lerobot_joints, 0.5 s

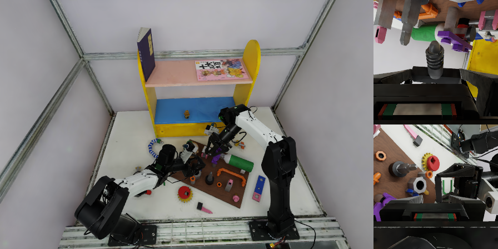R joints 22 120 110 -91 -48 0, 294 -51 181, -39 64 -66, -12 68 73, 45. L joints -33 86 36 24 37 1, 268 3 146, 28 -90 -34, 90 37 -23, 60. Camera -118 62 877, 65 -1 -76, -3 -100 -2
{"right_j1.pos": 22.5, "right_j2.pos": 120.2, "right_j3.pos": 110.4, "right_j4.pos": -90.9, "right_j5.pos": -47.8, "right_j6.pos": 0.3, "right_grip.pos": 49, "left_j1.pos": -33.5, "left_j2.pos": 85.8, "left_j3.pos": 35.8, "left_j4.pos": 24.5, "left_j5.pos": 36.9, "left_j6.pos": 0.8, "left_grip.pos": 65}

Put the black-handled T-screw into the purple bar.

{"right_j1.pos": 23.3, "right_j2.pos": 120.6, "right_j3.pos": 108.5, "right_j4.pos": -90.6, "right_j5.pos": -50.2, "right_j6.pos": 1.4, "right_grip.pos": 50, "left_j1.pos": -33.9, "left_j2.pos": 86.6, "left_j3.pos": 35.5, "left_j4.pos": 26.9, "left_j5.pos": 37.4, "left_j6.pos": -0.2, "left_grip.pos": 51}
